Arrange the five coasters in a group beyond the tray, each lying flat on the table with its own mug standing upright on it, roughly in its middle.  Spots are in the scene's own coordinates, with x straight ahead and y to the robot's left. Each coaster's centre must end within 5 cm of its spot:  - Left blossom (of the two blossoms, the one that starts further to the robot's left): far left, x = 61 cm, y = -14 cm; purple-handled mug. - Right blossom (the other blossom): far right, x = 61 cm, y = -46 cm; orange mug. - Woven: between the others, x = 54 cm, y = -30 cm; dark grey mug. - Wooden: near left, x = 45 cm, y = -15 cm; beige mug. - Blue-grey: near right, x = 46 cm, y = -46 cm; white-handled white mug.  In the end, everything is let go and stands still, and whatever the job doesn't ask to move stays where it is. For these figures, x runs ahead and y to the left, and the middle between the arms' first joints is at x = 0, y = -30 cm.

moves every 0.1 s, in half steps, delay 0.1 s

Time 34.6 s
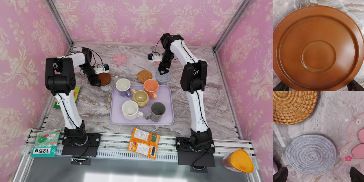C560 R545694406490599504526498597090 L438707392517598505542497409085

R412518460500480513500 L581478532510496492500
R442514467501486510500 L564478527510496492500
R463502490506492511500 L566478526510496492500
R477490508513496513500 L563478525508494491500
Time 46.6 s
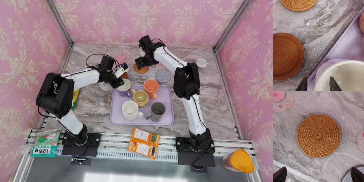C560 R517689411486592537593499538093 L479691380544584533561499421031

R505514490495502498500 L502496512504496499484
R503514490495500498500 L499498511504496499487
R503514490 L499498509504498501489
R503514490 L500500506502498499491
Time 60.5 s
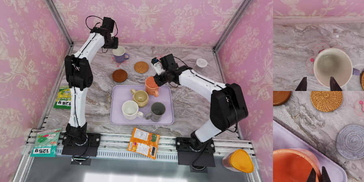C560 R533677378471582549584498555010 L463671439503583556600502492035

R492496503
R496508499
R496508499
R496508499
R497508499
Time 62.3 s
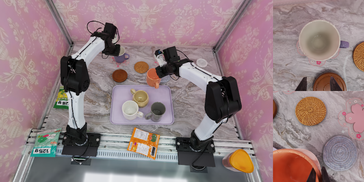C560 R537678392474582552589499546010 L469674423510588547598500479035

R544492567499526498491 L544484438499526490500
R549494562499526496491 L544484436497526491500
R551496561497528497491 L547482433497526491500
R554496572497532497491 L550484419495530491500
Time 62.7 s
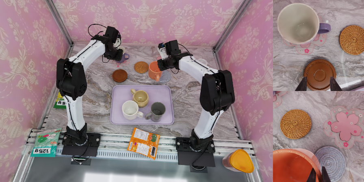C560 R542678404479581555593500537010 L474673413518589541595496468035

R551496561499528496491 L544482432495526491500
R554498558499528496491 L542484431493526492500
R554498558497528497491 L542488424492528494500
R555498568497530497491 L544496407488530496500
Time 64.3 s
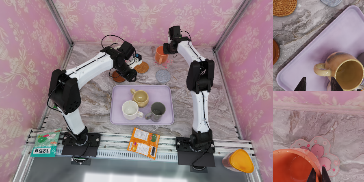C560 R558684439498581558600500503009 L498671371534593513570484430038

R530514513499512496491 L528496414487526498500
R529512511501512496491 L526502417485526499500
R530508509501510496491 L524508416485526501500
R530506509501510497491 L525510413485526501500
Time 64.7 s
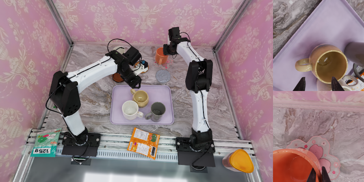C560 R559687440499582557600500502009 L504672359534594503560481422039

R530506509501510497491 L521510421485524501500
R530506509501510496491 L516512435487520500500
R528504507502510495491 L510514448489516499500
R526502508502510495491 L507520451487516500500
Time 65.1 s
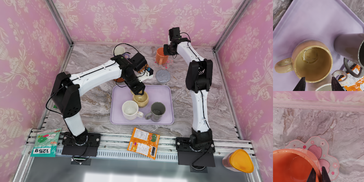C560 R560688440499582557600500502009 L508673350533594497552479417039

R525502506501510496491 L508518455489514499500
R525504504501510496491 L508516461491514499500
R523504505501508497491 L508516468491512499500
R522502503501506496491 L507516472491510499500
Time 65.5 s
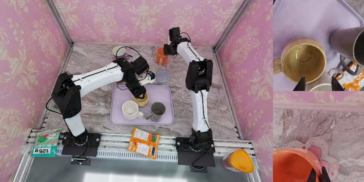C560 R560688440500582558600500500009 L509675346532595493548478415039

R518502504501506496491 L508518474491510499500
R513502500 L507522472491510499500
R504502501 L507526472491510499500
R504502499 L505524477491508499500
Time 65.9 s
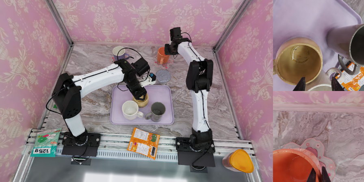C560 R562688441502581558600499498009 L510676344532594492546477414039

L504518482491506499500
L504514486493506498500
L503514484492506501500
L503514484492506501500
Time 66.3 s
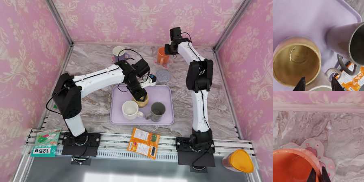C560 R562688441502581558600499498009 L510677343532594491545477414039

L503514484492504501500
L502512487494504500500
L501508489
L500506494
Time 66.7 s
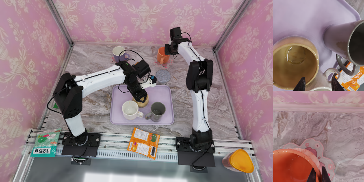C560 R563688441503581558600499497009 L510678342532594488544474414039

hold
hold
hold
hold
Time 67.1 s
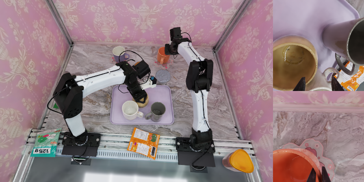C560 R563688441503581558600498497009 L510678341532594487543474414039

hold
R499502498498498501526
R499500498498498501526
R497500499498498501520
R492506494
R487496486495496504500 L508512504
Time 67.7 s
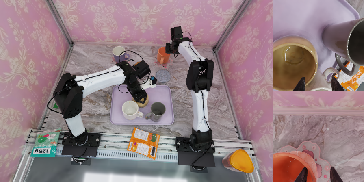C560 R564686442505580560600497495034 L510678341532594487543474414039

R487484479495496504500 L516526505
R487458468495496504500 L523542505
R486430458495496504500 L525552504
R486426460497496503500 L519536506
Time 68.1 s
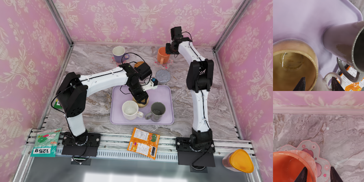C560 R565686441505581558600497495034 L512683341531594486542473413039

R486406458 L517532507
R486400460 L517530507503496497500
R487414462 L514532504501494497500
R486424467 L511532502
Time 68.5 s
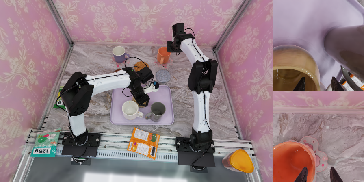C560 R565676437505581558600497495034 L514690341531594486541473413039

R486444471 L508518506502494499492
R485460475 L507506508502494499492
R487466479 L504498507502496499484
R485466482 L502498506502496499484
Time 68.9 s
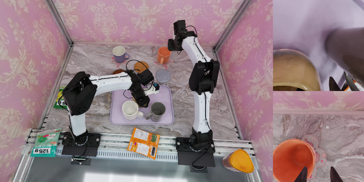C560 R565674436505582557600497495034 L515693341531594486541473413030

R486466484 L502498506502496499484
R484464484 L501498504500496500488
R485466486 L499500503501496502490
R489474491 L497500503501496502492
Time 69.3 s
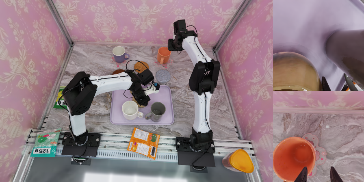C560 R564671434505582557600497496034 L516693341532594486542473413009

R492488494 L497500503501498502493
R497504499 L497500503501498502495
R500512500 L497500503503498501495
R500512500 L497484503
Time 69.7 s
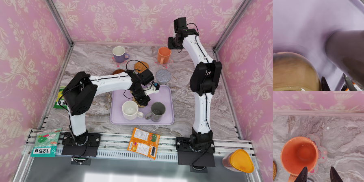C560 R564668433504581558600498497034 L516693341532594486543473414009

R501510502 L497468503
R501510502 L498454501
R501510502 L501444502
R501510502 L508436504
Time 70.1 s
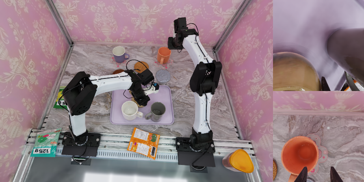C560 R563668433503581558600498497034 L514692341528595486545474414009

R501510502 L513434506504502492492
R501510502 L515434506503502490492
R501510502 L515442506504502488492
R501510502 L515442506504502488492
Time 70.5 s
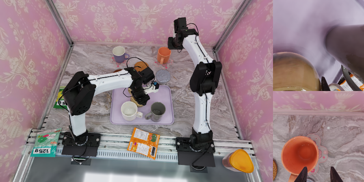C560 R563668433503581558600498497034 L514689341527595485545474415009

R501508502 L515442506506502487492
R501508502 L517434507506502487492
R501508502 L518436509506502487492
R501508502 L518440509506502485492
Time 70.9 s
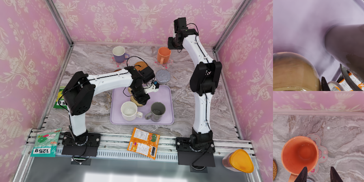C560 R563668433503581558600498497034 L513688341526595485545474415009

R501508502 L515448507506502485492
R501508502 L515452506506502485492
R501508502 L516452505506502485492
R500504500 L516452505506502485492
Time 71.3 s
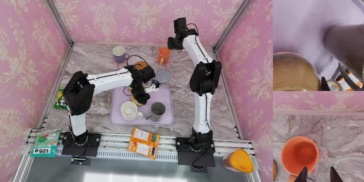C560 R563669433503581558600498497034 L513687341526595485546474415009

L516452505506502485492
L516458505506502487492
L511474502503502490492
L506494500
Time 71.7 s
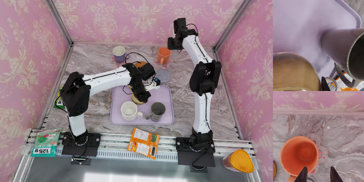C560 R563669433504581558600498497034 L515681341531594487544474414009

L502506499
L502508499
L500508500
L500508500
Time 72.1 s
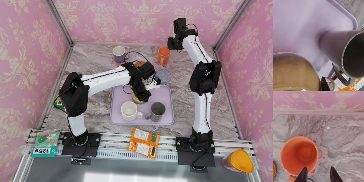C560 R563669433504581558600498497034 L516680341532594487543473414009

L500508500
L500508500
L500508500
L500508500
L500508500
R490500484498496501500 L492508513501496502492
R481500469496490501500 L484508529501492502492
R466496444494484500500 L474508547501488502492
R449466431498478501500 L463508565501484502492
R440438430505472502500 L460508573501482502492
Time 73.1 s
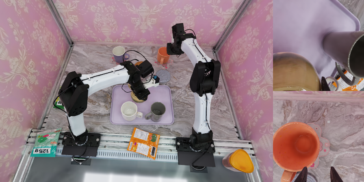C560 R562678427503586550600497499034 L514680345533594488546473415009

R436430431510470503500 L460506573499482503492
R440440430507470502500 L461504572498482501492
R444456428503472501500 L462498574500482500492
R455466443501476502500 L471496557500486500492
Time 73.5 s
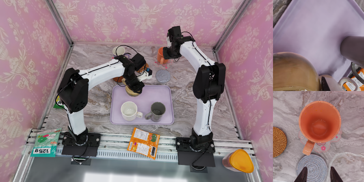C560 R553673415496587549599498512034 L507681357533594492555474421009

R456470441501476502500 L470496555500488500492
R456470433498476501500 L469498557498486501492
R450470422497474499500 L464500567498484501492
R453464436500476500500 L467500558499486503492
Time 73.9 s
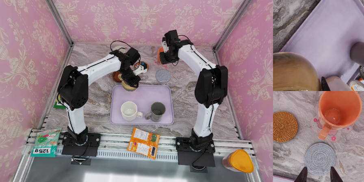C560 R546673406491589546597498522034 L502681366535594495561474425009

R455468431498476501500 L466498556499486503492
R458474426496476499500 L464498557499486503492
R456478414493474498500 L459498567498482501492
R459476425495476498500 L463500557498484501492
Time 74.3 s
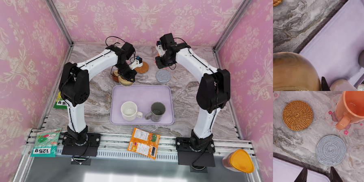C560 R538672395486590542594499534034 L496681378535594499568474432009

R461476424495476498500 L464500555496484501492
R463478422495476498500 L468500553496486501492
R459480411492474496500 L466500560496484501492
R463480424493478498500 L467500552498486501492
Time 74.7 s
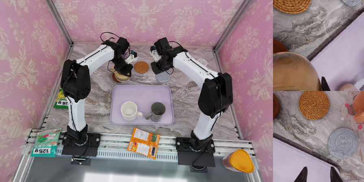C560 R531671386483591538590498543034 L492681386535594501573473437009

R463480424495478498505 L468506543499488503492
R466482421492478496505 L474512534497490503492
R462484409492474494500 L474516536497490503492
R470482424494478496500 L478516533497490503492
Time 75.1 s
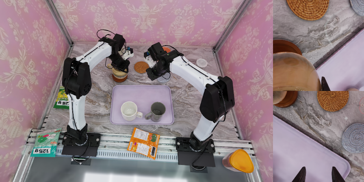C560 R524671376481592533585499553038 L487682393535594503577473441009

R471486423494478496500 L481518524499492503492
R471488421494478496500 L486520515
R464492413492476494500 L490524514
R472490425494480494500 L490526514
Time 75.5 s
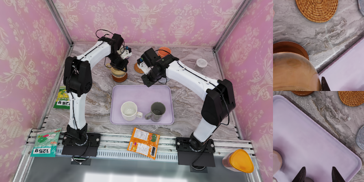C560 R516671363479594527577499564038 L486684396535594504578473444009

R475494428494480494500 L489532510
R477500427494482494500 L487534506
R476502424494480494500 L489534504
R479498433496484495500 L489530504
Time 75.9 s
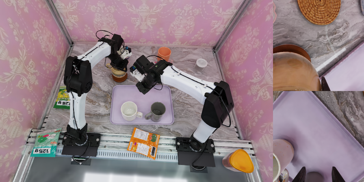C560 R509674353479595521569499573038 L485686398535594504578473444009

R487498445496488495500 L489524504
R494496458497492497500 L489520504
R495496461497492497500 L490518501
R498498465499492496500 L490518501
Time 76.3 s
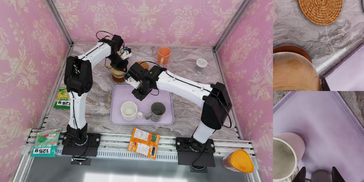C560 R506675347479596519564499577038 L485687398535594505578474444009

R500496468499494496500 L491516499
R502496474 L493512498
R501494478499496498500 L496504499
R501496478
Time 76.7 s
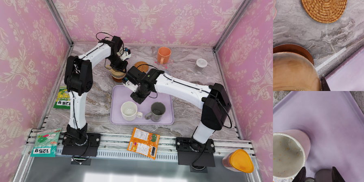C560 R504676343479596517561499579038 L484689398534594503579473445009

R499496477499496498500
R499496479499496498500
R501494485
R505494490
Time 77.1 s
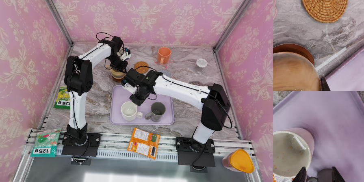C560 R503677341479597516559499580038 L484689398534594504579474445009

R506494492
R506492492
R506492492
R506492492
R506492494
R507492496
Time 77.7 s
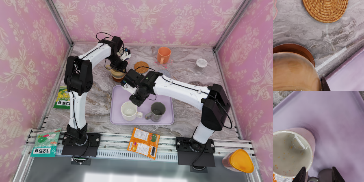C560 R502677340479597516559500581038 L484689398534594504579474445009

R508492497
R506494498
R504496499
hold
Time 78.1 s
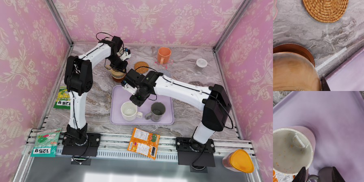C560 R503676340480597516559499581038 L484689398534594504579474445009

hold
hold
hold
L500498500500500500527
L500498500500500500527
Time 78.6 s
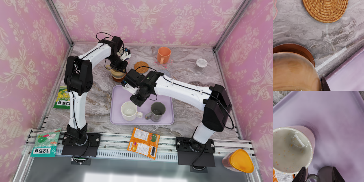C560 R503676340480597516559499580038 L484689398534594504579474445015

L500498500499500498520
L501504496
L500506494
L498506494
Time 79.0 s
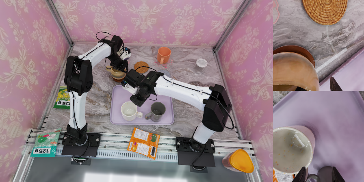C560 R503676340480597516559499580038 L484689399534594505579474445035

L498506494
L500506494
R489512504 L497492492
R479524505 L495478491
R467542509 L487450487
R462560511 L483420487
R470556510 L487424492
R478554510 L488418489
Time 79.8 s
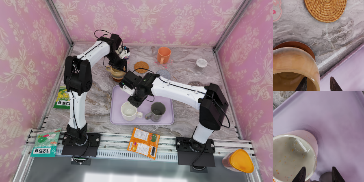C560 R500682340480597515559499581038 L482683399534594504579474445035

R483550512 L485424482
R485550512 L487434481
R489552510 L487444481
R491538510500500500492 L492460484
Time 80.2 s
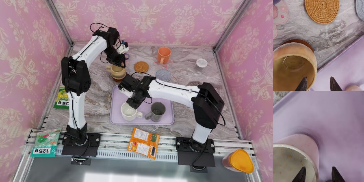C560 R499686340480597516559499581038 L481675399534594505579474445035

R490524508500500500492 L495472485
R490516508500500500484 L498478488
R492516507499500498484 L499478492
R494516506499500498484 L500478494
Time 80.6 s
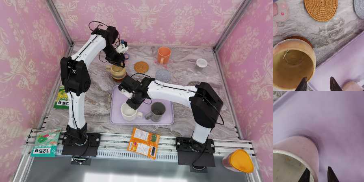C560 R498688341479596516559499581018 L480673397534594503579473445035

R494516506499500498488 L501478496
R496514506499500498490 L501480496
R498508507499500498493 L501484497
R498508505500500500495 L501492497
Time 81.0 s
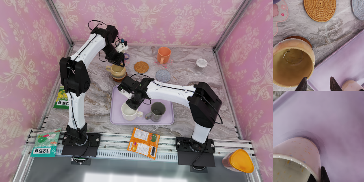C560 R498689341480597516559499581008 L480671397534594504579473445035

R497506503500500500495
R497492503 L500504500
R497476503 L500504500
R497462503 L500504500
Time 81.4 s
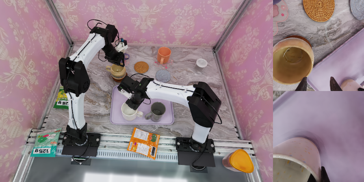C560 R497689341480597515559499581008 L480670397535594504579473445035

R498452501 L500504500
R498446501 L500504500
R497440499 L500504500
R494438500503498508493
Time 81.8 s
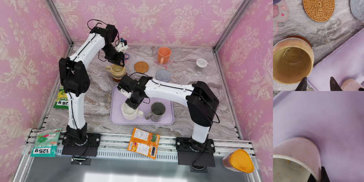C560 R498688341484598515559497580008 L480670397535594504579473445035

R494444500503498508493 L500504500
R494442500503498509493 L500504500
R494442500503500509493 L500504500
R494440500503500509493 L500504500
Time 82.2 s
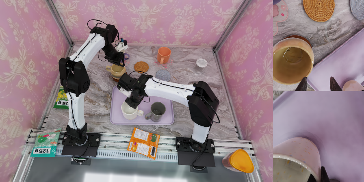C560 R498686341485598515559497580008 L480670397535594504579473445035

R492440501503500509493
R492446501504498511493
R494452500503498509493
R496454499503498509493
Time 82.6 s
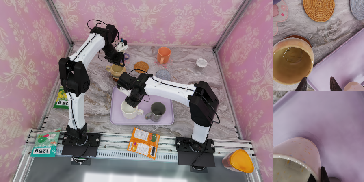C560 R498684341485598515559497580008 L480670397535594504579473445035

R493454498503498509493
R492454501504498511493
R492458501504500511493
R496464499503500509493
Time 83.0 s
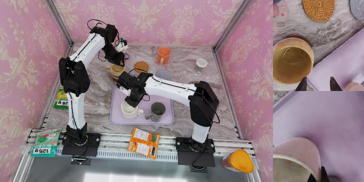C560 R498683341485598515559497581008 L480670397535594504579473445035

R497470497503500508493
R495478498501500508493
R496490499
hold
